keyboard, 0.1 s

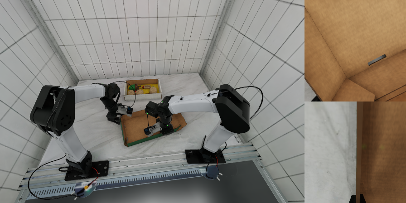R 71 640 318, 4 100 -3, -31 4 95, 2. L -203 634 410, 23 97 -9, -16 -5 -99, 62. Camera 675, 0 75 66, 100 0 0

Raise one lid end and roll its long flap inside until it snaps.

R> a1 x2 L> d1 s3 x1
